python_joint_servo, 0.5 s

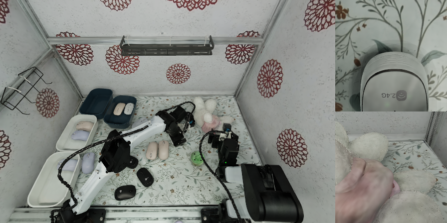R joints -4 86 13 55 7 -2, 361 -346 123, 95 -18 -24, -17 -98 7, 91. L joints -46 149 133 -56 6 20, 377 -127 40, 14 -31 -94, -93 -37 -1, 84. Camera -59 -62 796, 64 0 -77, -1 -100 0
right.servo_j([-0.062, 1.493, 0.233, 0.955, 0.120, -0.031])
right.gripper.move(0.091)
left.servo_j([-0.810, 2.594, 2.324, -0.982, 0.111, 0.346])
left.gripper.move(0.084)

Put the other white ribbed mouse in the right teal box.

left.servo_j([-0.814, 2.619, 2.309, -0.942, 0.112, 0.325])
left.gripper.move(0.085)
